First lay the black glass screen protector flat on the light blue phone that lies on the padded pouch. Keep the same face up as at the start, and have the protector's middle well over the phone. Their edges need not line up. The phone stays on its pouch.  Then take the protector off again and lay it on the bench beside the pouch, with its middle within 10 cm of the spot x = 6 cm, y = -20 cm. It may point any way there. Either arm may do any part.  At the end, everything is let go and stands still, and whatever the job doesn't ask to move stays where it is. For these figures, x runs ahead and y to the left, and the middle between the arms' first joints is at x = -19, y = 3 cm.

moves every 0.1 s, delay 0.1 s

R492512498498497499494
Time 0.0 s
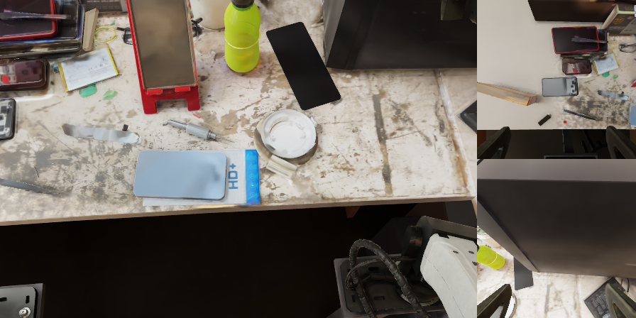C566 R565604349498553585600498504094 L388601337496589545600503504094

R485524496497493499494
R479534494496491498487
R478534495498490497490
R477529497500490496495
R486516501503493496500
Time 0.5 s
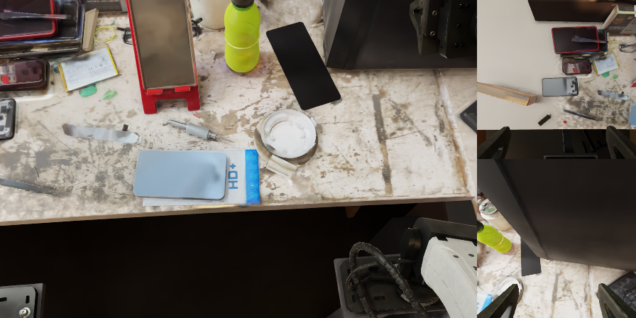C566 R557618346489561578599500514079 L388601337496589545600503504094

R487516503503493496490
R487518504504493496490
R482527503503491496494
R487518504503493497500
R488517506504493497490
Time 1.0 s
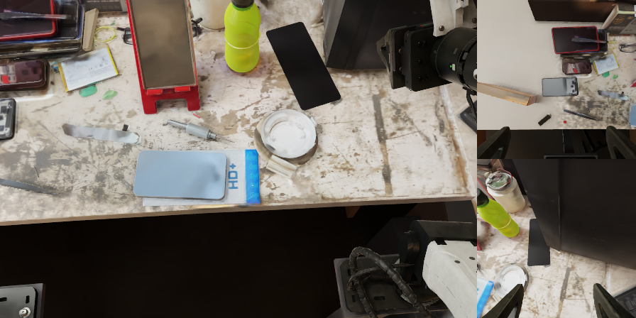C566 R550633343480567572596499527069 L388601337496589545600503504094

R487518508504493497490
R482529507502490497495
R487521507502493497500
R488521509503493497490
R486524511503491497490
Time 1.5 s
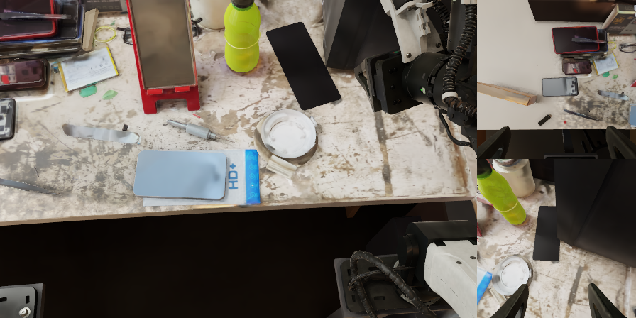C566 R544643344475569568593499536056 L388601337496589545600503504094

R483533510501489497495
R487522509502492497500
R487520511503491498490
R487518513504490499490
R486523512502489499495
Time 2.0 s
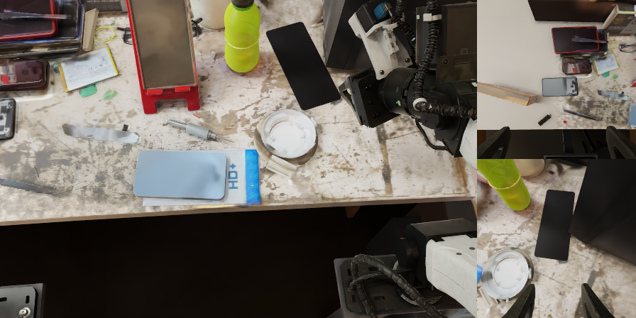C566 R541656344471573562590498544044 L388601337496589545600503504094

R485521509502489499500
R485511509504490500500
R487507509505492501494
R489506509504494502494
R490507507504495502500
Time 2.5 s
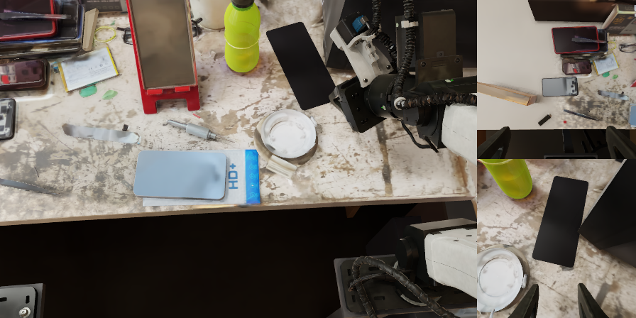C566 R538665347468576557586497552036 L388601337496589545600503504094

R490506506503495502500
R490505505503496502500
R491505505503496502500
R491506504503496502500
R492505503502497502500
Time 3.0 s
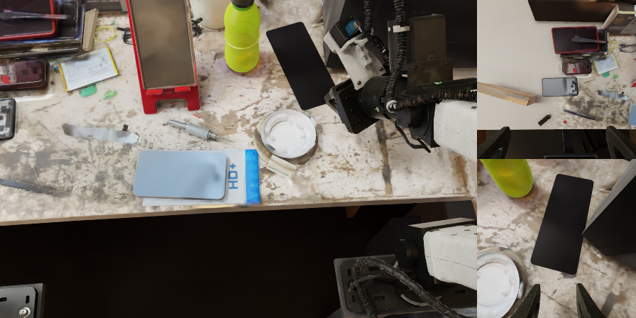C566 R537668348467575557585496553036 L388601337496589545600503504094

R492502503502497502500
R493499503502497502500
R494498502502497502500
R494499501502497502500
R494499501502497502500
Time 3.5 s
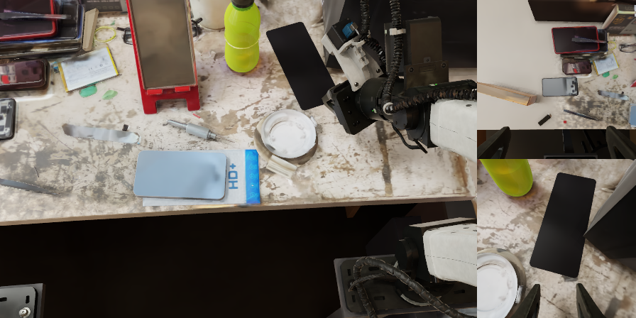C566 R536669349467575558584496554036 L388601337496589545600503504094

R495500500
R497500500
hold
hold
hold
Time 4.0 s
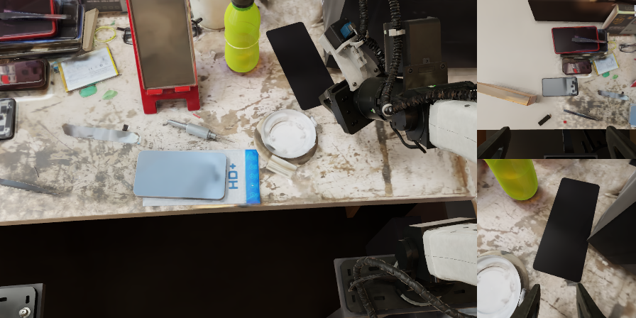C566 R535669349464573558583497556036 L388601337496589545600503504094

hold
hold
R496508506
R491514511
R491513511
R494509513
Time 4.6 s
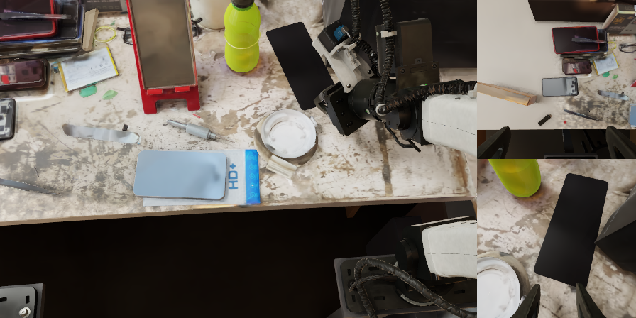C566 R533673349463575555581498558036 L388601337496589545600503504094

R497505516503504500500
R498507515502505500500
R499507513502505499500
R500503513502505499500
R502501511502505500500
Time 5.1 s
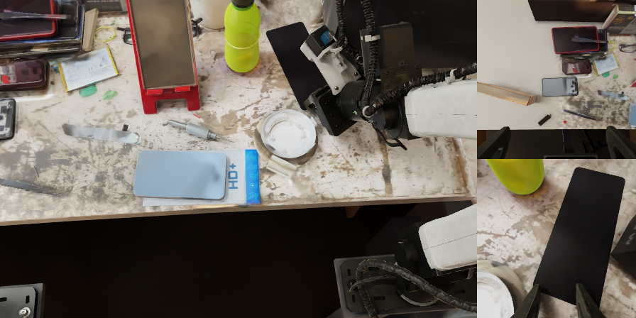C566 R530678352462575554580498560036 L388601337496589545600503504094

R503501509502506500500
R504503507501506500500
R505505505500505499500
R505507504500505499500
R505509502499505499500
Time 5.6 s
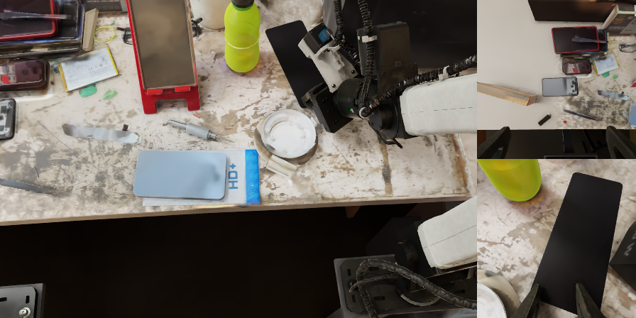C566 R529678355461572557580496559036 L388601337496589545600503504094

R506509500498505499500
R506509497497505498500
R507509496496505498500
R507509495495505498500
R507509495495505498500
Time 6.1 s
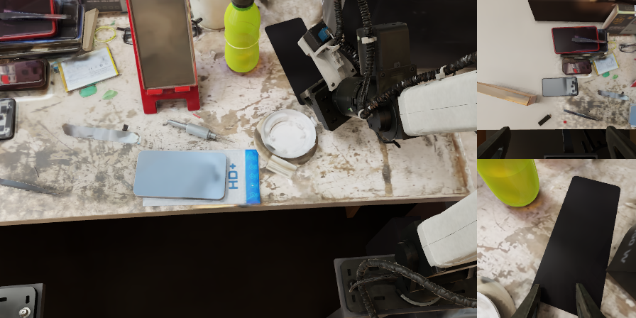C566 R529678356461571559581496559036 L388601337496589545600503504094

R507509495495505498500
R506509495496504498500
R506509495496503498500
R505508495496503498500
R505508495496502498500
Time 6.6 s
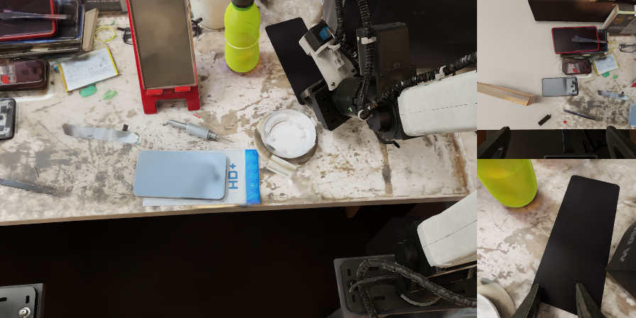C566 R529678356461571559582497557036 L388601337496589545600503504094

R505508495496502497500
R505508495497501497500
R508508491496497497500
R511508486496492497500
R515508478494485496500
R519507472493479494500
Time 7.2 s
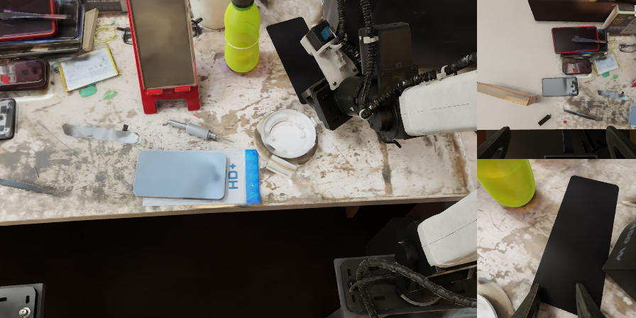C566 R530678356461570559581496558036 L388601337496589545600503504094

R520507465490476492500
R518507461488474490500
R518507458487474489500
R517507457486476488500
R512507460487481490500
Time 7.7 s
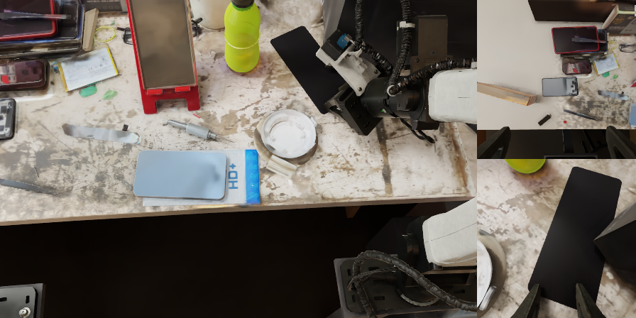C566 R539678351456576548567492574036 L388601337496589545600503504094

R511507462487484491500
R512507464487486491500
R513507466487488491500
R513506468488490491500
R512506470489492492500
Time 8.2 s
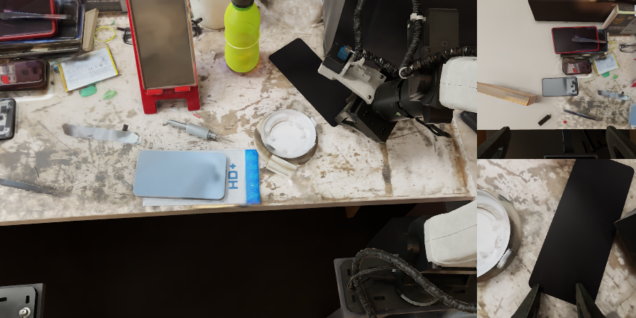C566 R542678345457583536555492583036 L388601337496589545600503504094

R512505473490493493500
R512505472490494493500
R513505472489494492500
R512505472489495492500
R511505475490496493500
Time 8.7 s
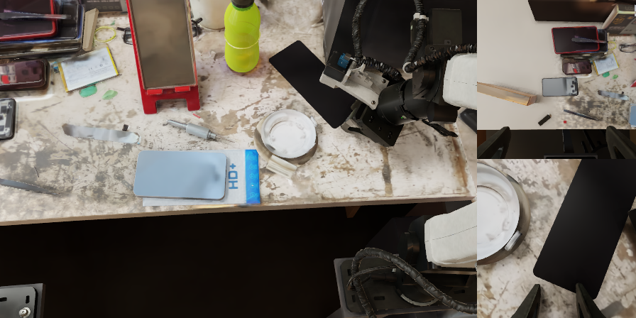C566 R544678343460586532549491587036 L388601337496589545600503504094

R510505476491497494500
R509504477491497495500
R508504478491498495500
R508504479491498495500
R508504479491498496500
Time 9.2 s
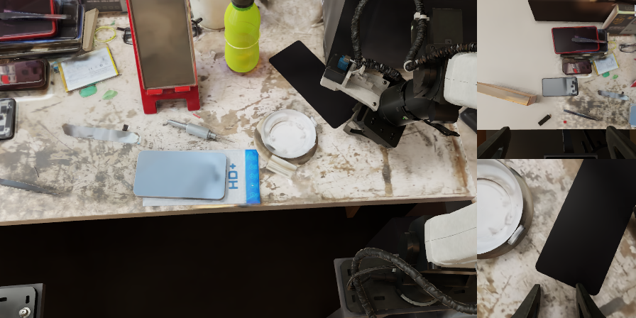C566 R545678342461587531548491587036 L388601337496589545600503504094

R507504479491498496500
R507504479491498496500
R504498487493501498500
R502491495495504501500
R495488507497509505500
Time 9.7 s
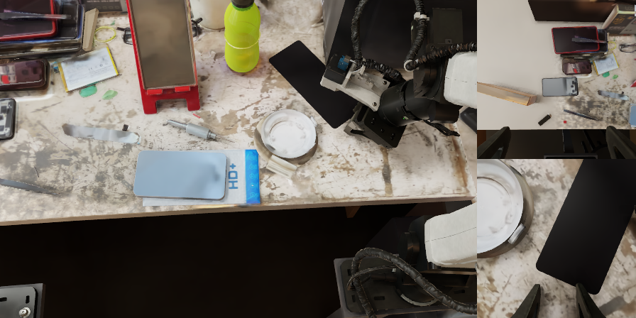C566 R545678342461587530549492587036 L388601337496589545600503504094

R488486518501514508500
R485489526504516511500
R483492532508516513500
R487495529509512511500
R489498520507507509500
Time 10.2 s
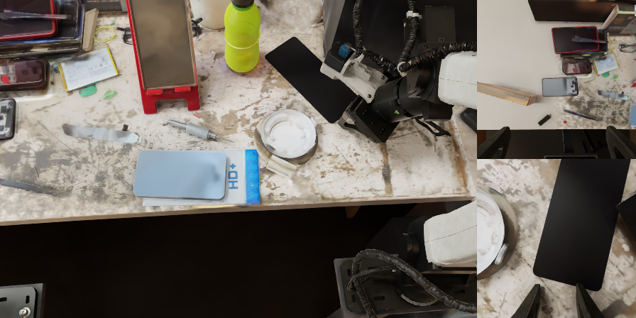C566 R543678346462585537565496576036 L388601337496589545600503504094

R492501511505502506500
R495505504503500504500
R500505494502498503500
R504504487500497502500
R509505476497494500500
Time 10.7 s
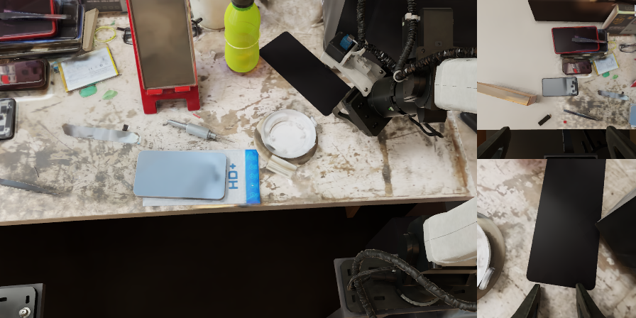C566 R541678349459580543567495574036 L388601337496589545600503504094

R513504469496492497500
R512504469495493497500
R511504467493492495500
R509504468492492494500
R509504468491492494500
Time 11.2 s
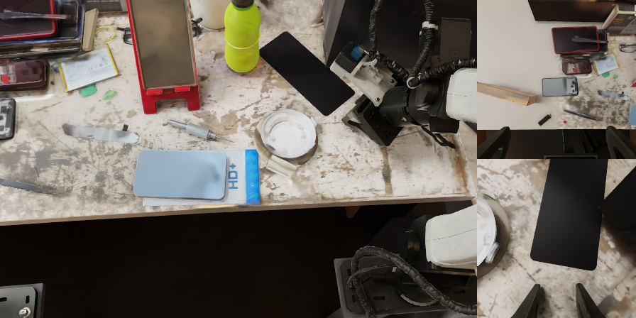C566 R545678345459581542564493576036 L388601337496589545600503504094

R508504470491493494500
R507504472491494495500
R507504473490495494500
R508504473489495493500
R509504472489495492500
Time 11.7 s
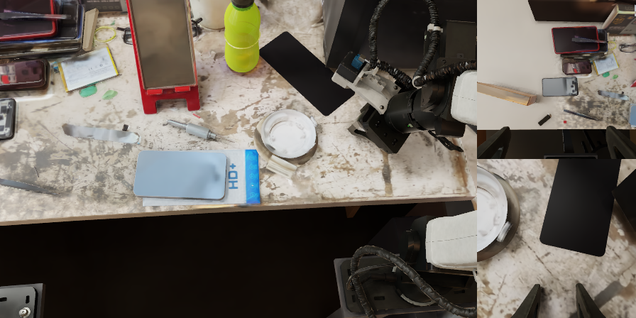C566 R547678341461584538561492579036 L388601337496589545600503504094

R509504472488495491500
R508504474490495493500
R507504477490496494500
R506504479491497495500
R505504479492497496500
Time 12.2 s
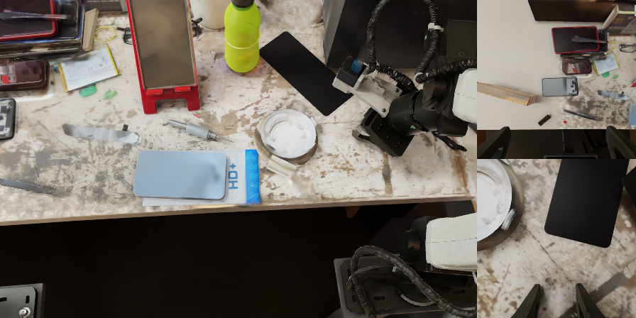C566 R549678339464587534559492580036 L388601337496589545600503504094

R505504480492497496500
R504504480492497496500
R504504480492497496500
R504504480492497496500
R503495488492497496500
R501487496492497496500
R498479501496498501500
R493472508503499508500
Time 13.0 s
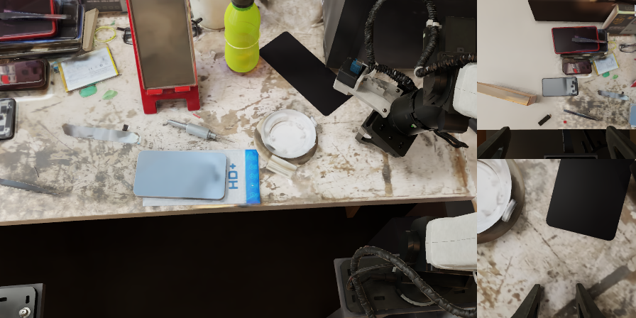C566 R550677337468590529559495581036 L388601337496589545600503504094

R486470516510500515495
R478466523515501520495
R472468532518502524494
R468472537520503526500
R474477530517501521500
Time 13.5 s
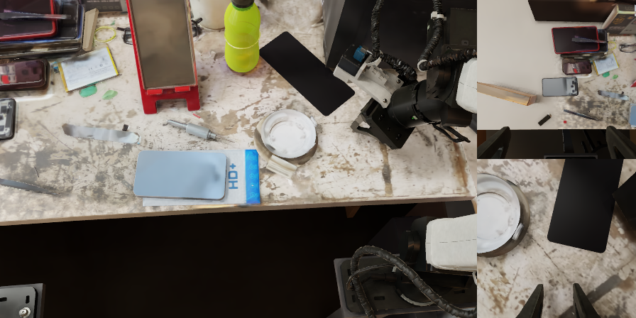C566 R546674341458584535562498579029 L388601337496589545600503504094

R476483529513500515500
R477486528511498511500
R477490527509497509500
R481490525509498508500
R484487524509498507500
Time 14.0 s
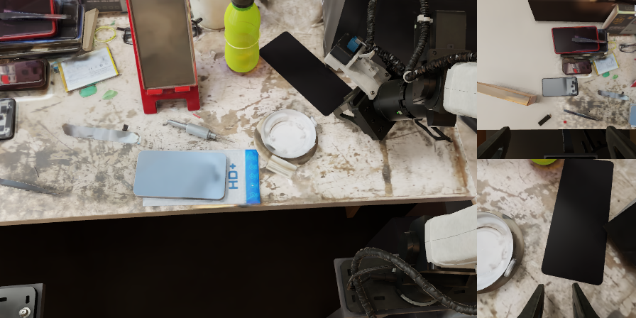C566 R540676347452577541564500577028 L388601337496589545600503504094

R486486522509498506495
R488488520509498506495
R489489519509498505500
R490490519509498505500
R490491517508497504500
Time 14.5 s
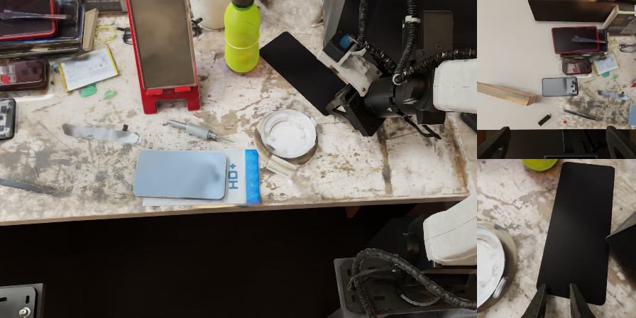C566 R537678350450576542564499577024 L388601337496589545600503504094

R492490515507497504500
R493490511506498504500
R494490509505498504500
R494490508504498504500
R494490507504498504500
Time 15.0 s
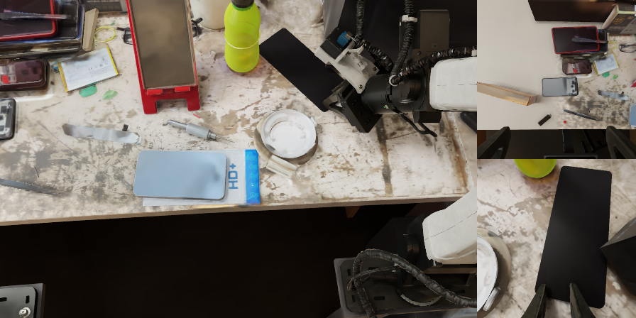C566 R537678352450574544564498577024 L388601337496589545600503504094

R494490507504498503500
R494490507504498503500
R494490506504498503500
R496491506504498503500
R497492506503498502500
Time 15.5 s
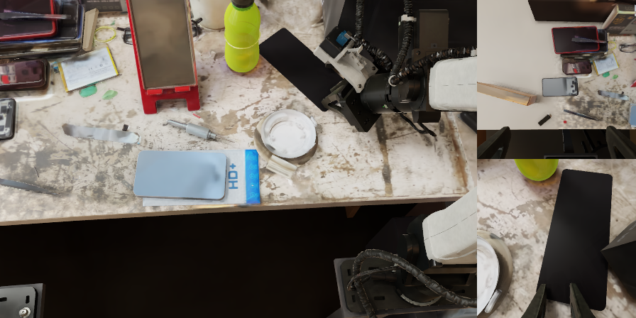C566 R536677353448573545564498577024 L388601337496589545600503504094

R498493505503499501500
R500494505
R500496504
R501497503
R501498502
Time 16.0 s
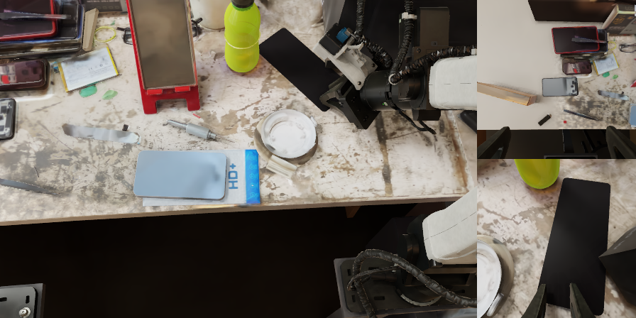C566 R535676354447572545563498578024 L388601337496589545600503504094

hold
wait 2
R499501506502501500500
R498503511504501500500
R498506509
R499511503500500500500
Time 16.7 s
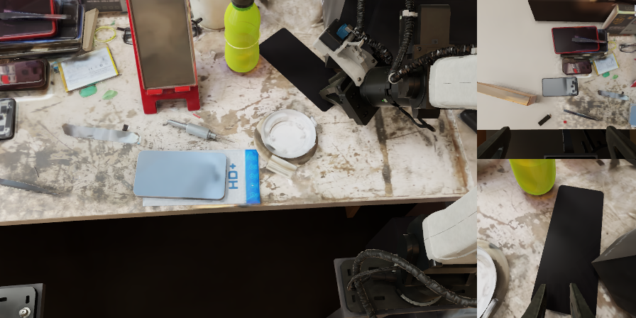C566 R535675356447569549563494578024 L388601337496589545600503504094

R500516495497500500500
R501519489495499499500
R505519479493498499500
R508519469492497498500
R512518457491496497500
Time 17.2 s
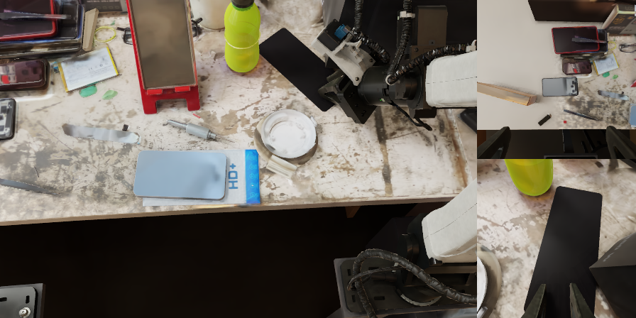C566 R535677357446569549562493578024 L388601337496589545600503504094

R516516449490496497500
R519514446490496497500
R518514446489496497500
R510514456490496498500
R507513457490495499500
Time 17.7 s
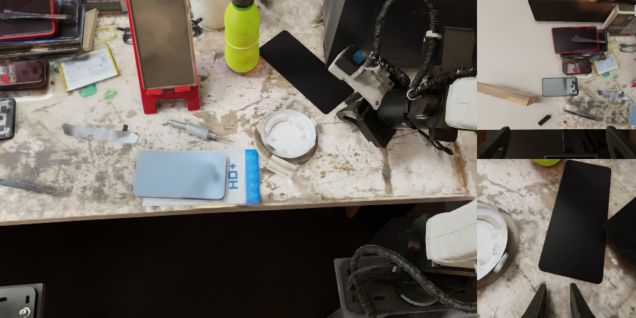C566 R543678345449572546560492579024 L388601337496589545600503504094

R506512458490496499500
R506512461490497500500
R504511462490497500500
R502511464490497501500
R502511465490498501500
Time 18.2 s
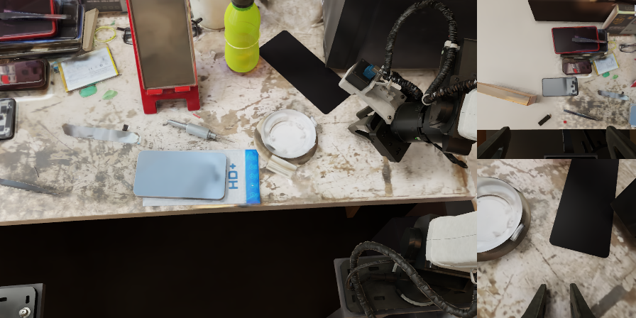C566 R546678340450574545559491581024 L388601337496589545600503504094

R501510466491498501500
R499511469491498501500
R499510472491499502500
R501509475492501502500
R503508477493503502500
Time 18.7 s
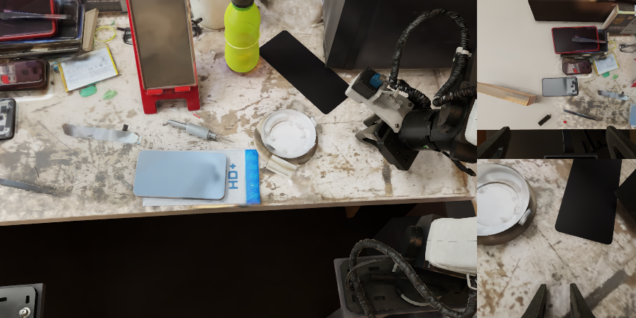C566 R549677337451575545558490581024 L388601337496589545600503504094

R500508478493502502500
R497509478492501503500
R495511478491500503500
R495511478491500503500
R494511478491499503500
R494511478491499503500
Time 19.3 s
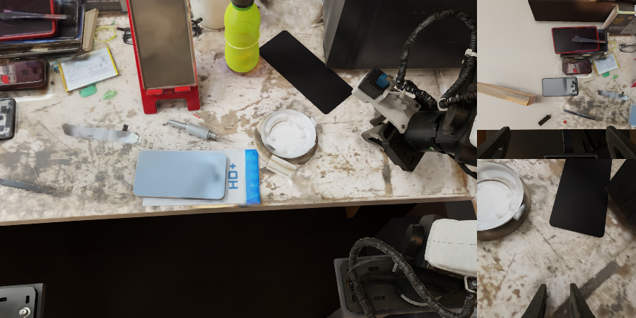C566 R550677337453575547560489579024 L388601337496589545600503504094

R495510480492500503500
R496506486494500502500
R497505489495500501500
R498505491496500500500
R499505493496500500500
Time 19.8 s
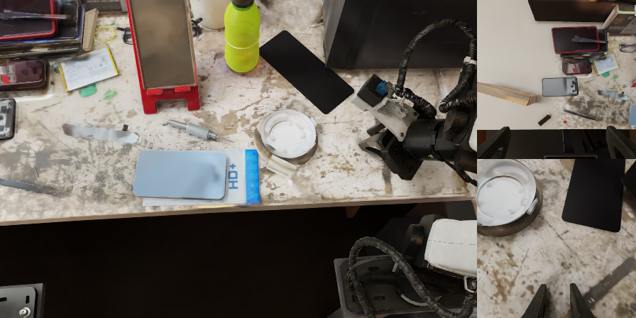C566 R549678333450575543560494580024 L388601337496589545600503504094

R500505494497500499500
R500505495497500499500
R501505495
R501504495
R500496495495502500500
R499488494493503501500
R497480509497505502500
